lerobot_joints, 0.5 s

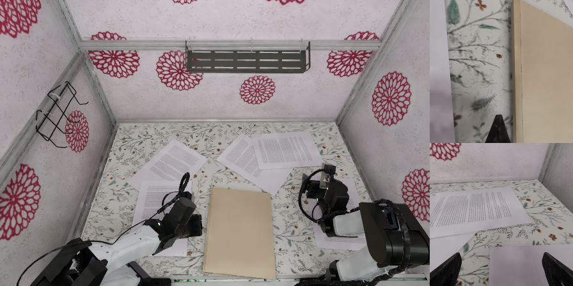R joints -4 90 15 56 3 2, 369 -332 77, 94 -10 -33, -11 -99 -1, 94. L joints -39 69 20 -5 4 -41, 207 123 27, 43 -42 -80, -9 -90 43, 0. Camera -131 70 883, 64 -1 -77, -1 -100 0
{"right_j1.pos": -3.5, "right_j2.pos": 90.1, "right_j3.pos": 15.0, "right_j4.pos": 55.6, "right_j5.pos": 2.9, "right_j6.pos": 2.0, "right_grip.pos": 100, "left_j1.pos": -38.8, "left_j2.pos": 68.6, "left_j3.pos": 20.2, "left_j4.pos": -5.1, "left_j5.pos": 3.8, "left_j6.pos": -41.2, "left_grip.pos": 0}

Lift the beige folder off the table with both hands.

{"right_j1.pos": -3.5, "right_j2.pos": 90.1, "right_j3.pos": 15.0, "right_j4.pos": 55.6, "right_j5.pos": 2.9, "right_j6.pos": 2.0, "right_grip.pos": 100, "left_j1.pos": -39.5, "left_j2.pos": 68.5, "left_j3.pos": 21.2, "left_j4.pos": -4.1, "left_j5.pos": 3.4, "left_j6.pos": -41.7, "left_grip.pos": 0}
